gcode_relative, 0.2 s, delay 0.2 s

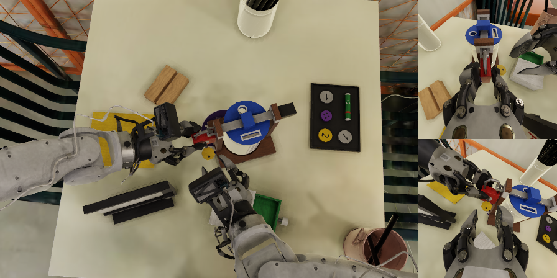R 341 -23 138, 81 45 -38, 54 -82 18, 40. L 399 17 127, 29 -89 -35, -95 -31 1, 24. Camera 215 -20 915, 23 2 -97, 7 -100 0

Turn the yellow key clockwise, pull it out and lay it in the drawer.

T1 G91 G1 X0.3 Y0.7 Z-5.4 A1.7 B1.1 C-2.6 S40.0
T2 G91 G1 X0.0 Y0.0 Z0.0 A0.0 B0.0 C0.0 S0.0
